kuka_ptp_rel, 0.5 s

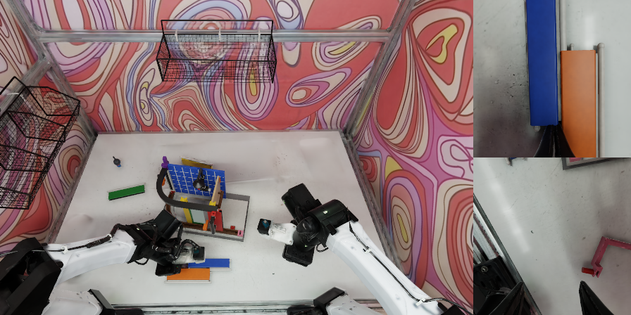R joints 27 61 53 -74 -4 -43, 154 -215 141, 11 14 -98, 94 -35 5, 53. L joints -40 81 32 -27 18 50, 153 103 15, -1 -40 -92, -100 3 0, 0. Camera -120 -59 872, 64 -1 -77, -1 -100 0

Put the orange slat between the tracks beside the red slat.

R: GRIP(54.5)
